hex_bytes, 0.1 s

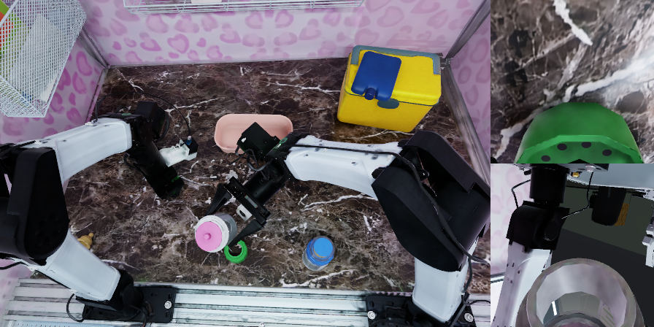R -92 549 146, -72 17 -67, 69 14 -71, 66. L -266 673 306, -1 100 -1, 62 0 -78, 92. Camera 699, -7 88 46, 100 8 0

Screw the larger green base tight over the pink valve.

800800800800800800BD0800800800800800800004
